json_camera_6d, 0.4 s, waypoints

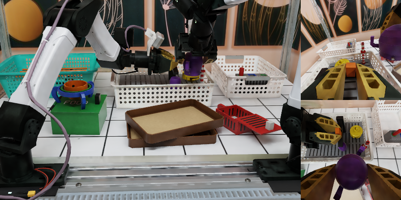R 128 -119 950, -4 48 88, 100 0 5, 62. L 79 -129 1059, 99 5 10, 6 53 -84, 18. Camera 403, 0 -93 -37
{"right": {"position": [0.128, -0.119, 0.950], "rotation": [-0.023, -0.877, 0.479, 0.999, -0.002, 0.045], "gripper": 0.062}, "left": {"position": [0.079, -0.129, 1.059], "rotation": [0.093, -0.844, -0.529, 0.058, 0.535, -0.843], "gripper": 0.018}}

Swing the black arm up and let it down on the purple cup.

{"right": {"position": [0.128, -0.119, 0.950], "rotation": [-0.023, -0.877, 0.479, 0.999, -0.002, 0.045], "gripper": 0.048}, "left": {"position": [0.076, -0.155, 1.055], "rotation": [0.077, -0.986, -0.150, 0.052, 0.154, -0.987], "gripper": 0.013}}
